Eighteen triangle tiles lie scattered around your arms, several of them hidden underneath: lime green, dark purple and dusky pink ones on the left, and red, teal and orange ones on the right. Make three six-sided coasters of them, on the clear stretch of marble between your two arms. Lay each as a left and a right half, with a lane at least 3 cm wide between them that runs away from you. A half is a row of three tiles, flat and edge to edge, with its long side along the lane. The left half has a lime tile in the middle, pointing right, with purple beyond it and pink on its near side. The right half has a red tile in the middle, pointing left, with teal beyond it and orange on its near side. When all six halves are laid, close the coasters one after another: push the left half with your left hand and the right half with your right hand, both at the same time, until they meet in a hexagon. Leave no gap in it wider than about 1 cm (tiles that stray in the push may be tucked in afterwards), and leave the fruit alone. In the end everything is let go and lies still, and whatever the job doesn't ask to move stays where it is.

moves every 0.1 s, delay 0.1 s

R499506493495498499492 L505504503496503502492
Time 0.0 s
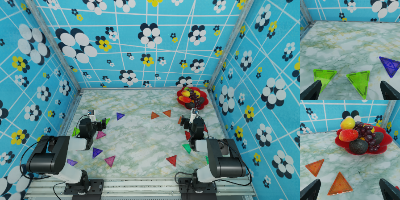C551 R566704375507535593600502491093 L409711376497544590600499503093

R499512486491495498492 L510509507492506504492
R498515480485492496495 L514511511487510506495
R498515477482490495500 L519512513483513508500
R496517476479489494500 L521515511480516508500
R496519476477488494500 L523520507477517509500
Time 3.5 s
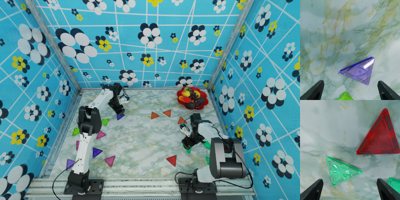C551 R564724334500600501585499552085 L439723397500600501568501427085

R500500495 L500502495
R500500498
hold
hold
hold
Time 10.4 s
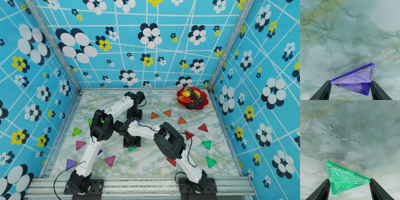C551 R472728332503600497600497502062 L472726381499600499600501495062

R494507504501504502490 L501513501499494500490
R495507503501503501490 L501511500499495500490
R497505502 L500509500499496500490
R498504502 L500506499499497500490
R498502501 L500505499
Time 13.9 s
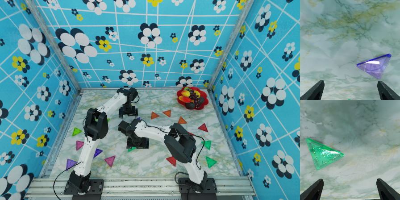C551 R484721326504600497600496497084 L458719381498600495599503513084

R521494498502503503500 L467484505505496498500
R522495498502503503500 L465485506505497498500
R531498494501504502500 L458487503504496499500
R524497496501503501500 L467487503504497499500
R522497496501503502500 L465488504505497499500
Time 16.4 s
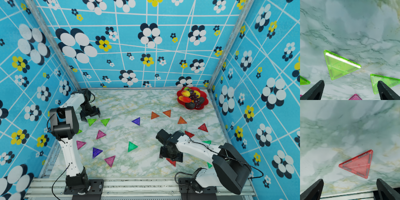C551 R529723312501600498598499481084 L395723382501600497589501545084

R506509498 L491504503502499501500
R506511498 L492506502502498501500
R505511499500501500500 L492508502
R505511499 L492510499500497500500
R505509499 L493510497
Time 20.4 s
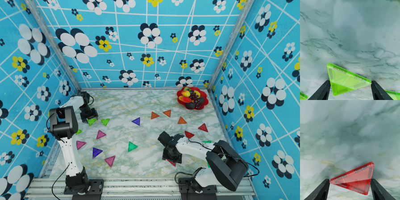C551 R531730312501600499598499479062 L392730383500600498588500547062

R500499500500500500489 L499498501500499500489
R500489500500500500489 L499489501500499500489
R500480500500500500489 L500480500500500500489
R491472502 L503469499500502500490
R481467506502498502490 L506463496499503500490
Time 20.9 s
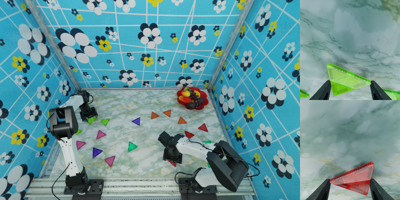C551 R531728312502600498598498479062 L392727385500600499588500547062

R470474507501498502490 L519464492499506500490
R464483504500497501490 L532467488500507500490
R470491501 L535473488500507500490
R472494502 L539480487501507500490
R473494503500501501490 L539489485500505500490
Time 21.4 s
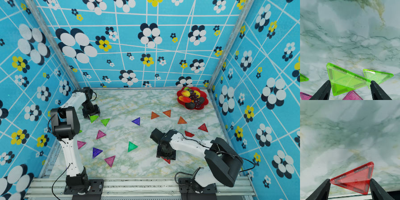C551 R521722314501600498599498484062 L402719384500600499592500538062

R468494504501500501490 L541495483500504500490
R473494503 L532494489
R473494504501500502490 L533493492503502500490
R472494505501500502490 L534493493504502499490
R468494506 L539495491504502499490
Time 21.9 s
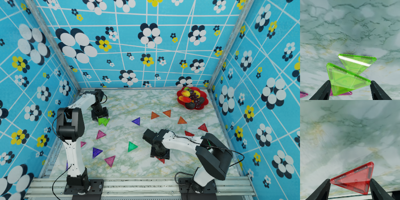C551 R512722315502600498599498486062 L416721379500600496595502531062

R473495504501499501490 L533494492503502499490
R473494503 L535493493503502499490
R472495503501499501490 L536492493504501499490
R468494503 L541493490503502499490
R474495503 L533493490
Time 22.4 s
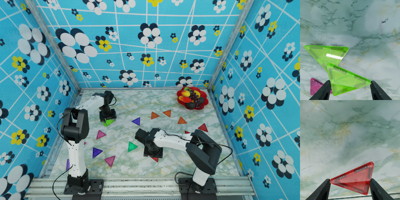C551 R501723316501600498599498489062 L431723376499600496597502525061

R475495502501500501490 L534491491503502499490
R474495502500499501490 L535491491502501499490
R469495503 L540491490502502499490
R474494502500499501490 L533491492
R475494501500499500490 L535492492502502499490
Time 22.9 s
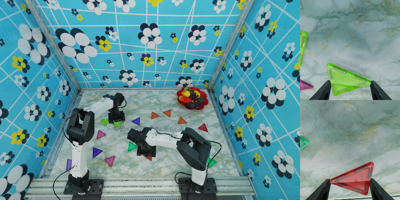C551 R492723318501600499600499491062 L446723373499600498599501517061

R474495500500499500490 L535493492501501499490
R469495501500498500490 L539495491500502500490
R475496500 L532497491
R473496500 L532501489498503501490
R473497500500499500490 L529503488498503501490
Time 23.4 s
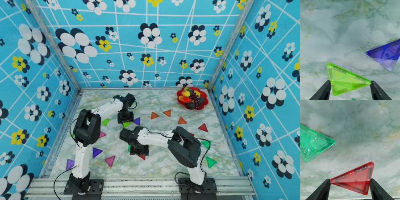C551 R483723319501600499600499494062 L461721371500600500599500511061

R469498501 L529502490498503501490
R473502500500498500490 L525505490499503501490
R478505500 L519507492499503501490
R482506499500498500490 L513509493499503501490
R485505499 L510508497
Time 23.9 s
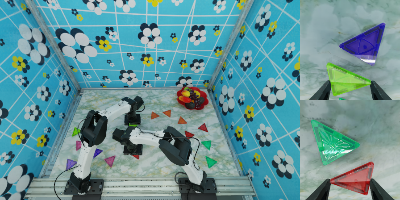C551 R474726320502600498600498497062 L471724368500600499600500504061

R488501499 L508505499
R489500499 L506504500500501500490
R490501500 L504505501501502500490
R490504500501498502490 L503507501
R490506500 L502508500500502500490
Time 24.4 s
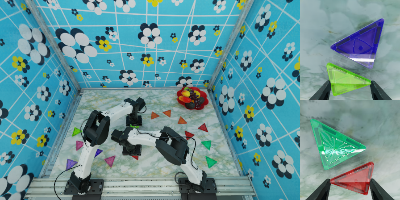C551 R473728320503600498600497497062 L472726368499600499600501503061

R491507500 L501510498500503500490
R493504499 L500509497
R494502498 L500507496
R495501498 L499506495
R496501497 L498505494
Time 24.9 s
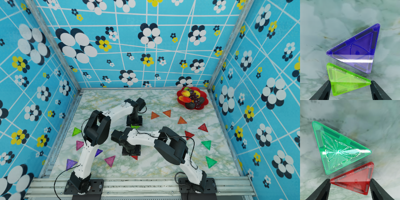C551 R472729321502600499600498497062 L473728369500600500600500501061

R497501497 L498505494
R497501497 L498505493
R498501498 L498504495
R498500500 L499502496
hold
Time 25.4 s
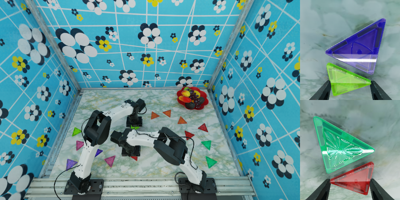C551 R471730320502600498600498499062 L472729368499600499600501501061

hold
R499498501
R498498501
R498498501
R498498501
R498498501
R499498501
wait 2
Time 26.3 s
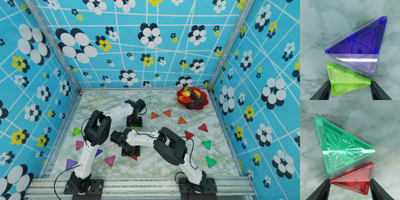C551 R471730320502600499600498499062 L472729368499600498600501500061

hold
R500499503500499500506 L500499503500500500506
R500499506 L500499506
R500499509 L499499509
R501501510 L500499512
R503503509 L499500513
R505504508 L499501509
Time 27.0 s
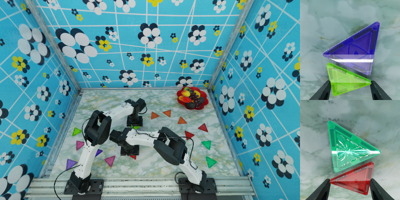C551 R469729322500600500600500501062 L474729370500600500600500499062

R505503505 L497501506
R504502503 L496500504
R504502502 L496500504
R504502502 L496500505
R505503502 L496500505
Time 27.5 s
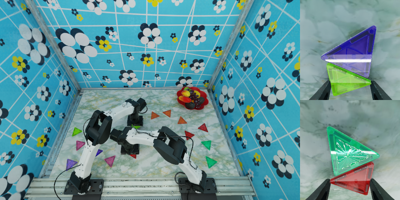C551 R469729322500600499600500501062 L474729370500600499600500499062

R504503502 L497500504
R503502501 L498501502
R502501500
hold
hold
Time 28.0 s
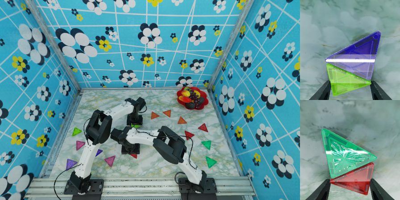C551 R470730323501600499600499500062 L473729371499600499600501500062

hold
hold
R500499500500500500523 L501499500500501500523
R500499500500500500523 L501498500500501500523
R500498500500500500515 L500498500500501500515
R500498500
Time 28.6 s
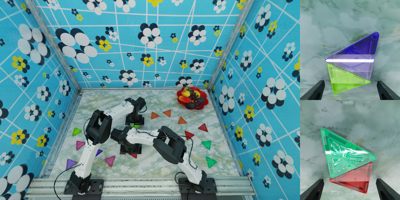C551 R470730323501600499600499500084 L473729372500600499600500499083

R499489500 L500491499
R499480501 L500482499
R501469502 L498471499500496500500
R504462503 L494465498500492500500
R517466511500501501500 L480469495500487500500
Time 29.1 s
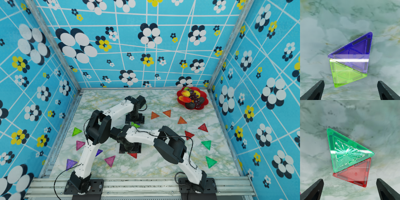C551 R470725323503600498600497500084 L473724372499600498600501500084

R528469519501502502500 L467472494500483500500
R528474519501502502500 L466475495501484499500
R531485520 L466480495502485499500
R530496521500500501500 L470487494502486499500
R533503524 L470492492502486499500
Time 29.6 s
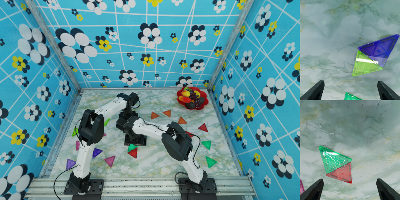C551 R480720332503600497600497496084 L461719370498600496598503517084

R522499518 L479492497503489498500
R518496523502499504500 L479491499504488498500
R516494526503499504500 L477490499505488498500
R520495531503499504500 L472491495504486498500
R516495523503499503500 L478490497504489498500
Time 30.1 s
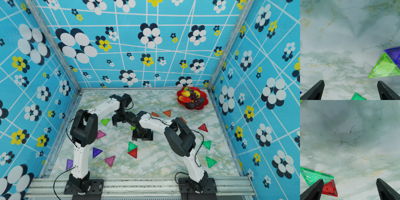C551 R490723343503600497600497494084 L450720368498600495595504531084

R516495526502499503500 L479491497505488498500
R515495529502498502500 L478493496505488498500
R516495535502498502500 L472494492504486498500
R511497528 L478492496504489498500
R514501528500499501500 L478492496504488498500
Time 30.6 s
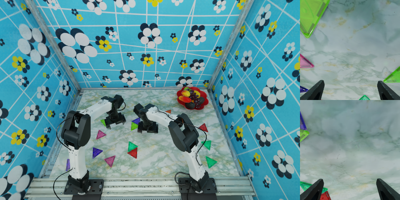C551 R497721356500600500600500492084 L439719366498600495590504544084

R514502528 L478493494504488499500
R514501535499499500500 L473495490503487499500
R510501526 L479494493503489499500
R512500526 L479493493504489499500
R511500527498499500500 L478494491504488499500
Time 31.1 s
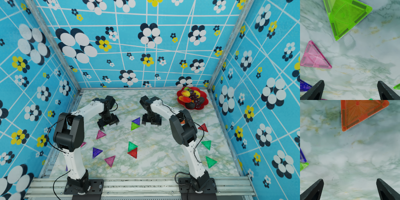C551 R503722369501600499600499490084 L430719363499600496583503555084

R511500535 L473495487503486499500
R509501525 L479495491503489499500
R511502524498500500500 L477497490504488499500
R510502522 L477499487504487499500
R507502526498500500500 L475499484503487499500
